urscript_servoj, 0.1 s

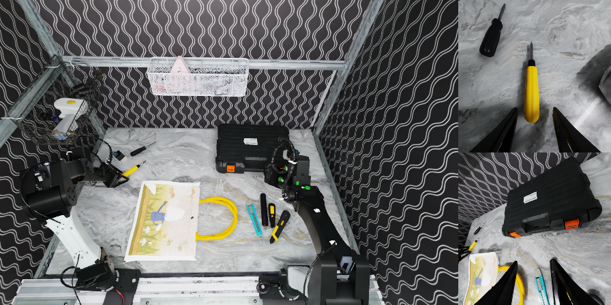R joints 1 70 47 -18 -16 22, 356 -248 170, 72 30 -63, -2 -89 -45, 52. L joints 25 114 66 -23 36 58, 408 387 26, 49 -41 -77, -63 -77 1, 49. Camera -133 -84 893, 63 0 -78, 4 -100 3
servoj([0.0229, 1.2194, 0.8190, -0.3095, -0.2845, 0.3755]) # right
rq_move(113) # right
servoj([0.4437, 1.9908, 1.1517, -0.4014, 0.6249, 1.0077]) # left
rq_move(120) # left

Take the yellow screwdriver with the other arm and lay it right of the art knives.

rq_move(116) # right
servoj([0.4250, 2.0153, 1.1497, -0.3416, 0.6111, 0.9681]) # left
rq_move(117) # left
